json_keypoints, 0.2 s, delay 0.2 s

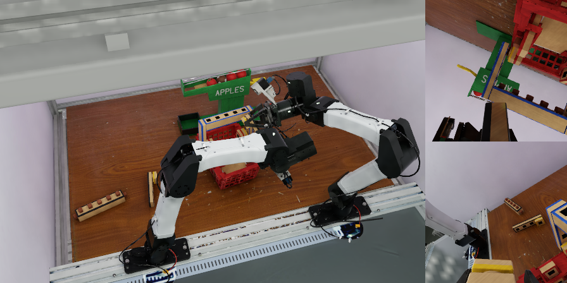R 216 -36 290, 4 98 -21, 83 -14 -54, 45. L 159 -77 237, 83 -14 -55, -11 91 -40, 15. Camera -598 311 1164, 65 -19 -74, -27 -96 1
{"right": {"points": [211.3, -153.0, 315.0, 188.6, -30.9, 308.1, 242.7, -40.3, 272.7]}, "left": {"points": [59.8, -59.3, 302.1, 157.0, -60.5, 229.5, 160.7, -92.8, 243.7]}}

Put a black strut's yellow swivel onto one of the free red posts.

{"right": {"points": [210.0, -152.4, 315.7, 203.7, -33.6, 297.5, 220.4, -36.1, 286.5]}, "left": {"points": [61.0, -58.0, 299.7, 158.7, -64.4, 229.6, 161.0, -82.7, 237.3]}}
